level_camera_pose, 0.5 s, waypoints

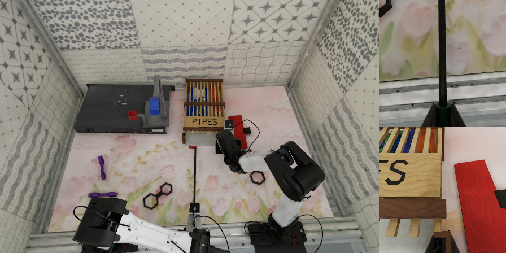R 145 881 535, 2 57 82, 100 0 -3, 14. L -2 860 148, 1 87 49, 100 1 -4, 17. Camera 928, -2 82 57, 100 2 0
R536720384502557582600500497014 L499715287501587549600501496017

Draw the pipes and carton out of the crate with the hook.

R536720381502560580600499498032 L499715287501587549600501496000
